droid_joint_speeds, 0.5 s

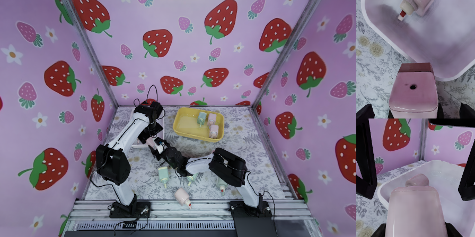R joints 63 125 69 49 18 0, 313 199 148, 71 70 -11, 71 -71 3, 56. L joints -21 102 97 -80 -12 -65, 335 220 188, 14 16 -98, 71 -71 -1, 88. Camera -115 57 889, 64 0 -77, 0 -100 -1

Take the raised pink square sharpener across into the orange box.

[0.03, -0.20, -0.24, 0.02, 0.03, 0.01, 0.51, -0.08, -0.20, 0.12, -0.08, -0.02, 0.00, 0.00]
